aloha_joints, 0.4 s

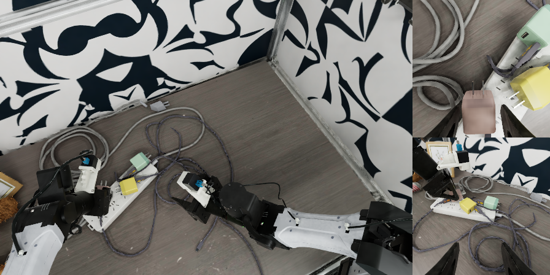R joints 35 97 39 39 -2 -1, 378 -37 118, 75 57 -33, 60 -80 0, 56. L joints -13 120 91 -34 10 16, 487 169 59, 40 -26 -88, -53 -85 1, 56. Camera 164 -9 776, 43 -20 -88, -45 -89 -1
[-0.226, 2.094, 1.591, -0.590, 0.177, 0.288, 0.59, 0.607, 1.687, 0.674, 0.685, -0.030, -0.011, 0.59]

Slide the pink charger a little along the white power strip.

[-0.195, 2.003, 1.639, -0.695, 0.239, 0.343, 0.61, 0.607, 1.687, 0.674, 0.685, -0.030, -0.011, 0.60]
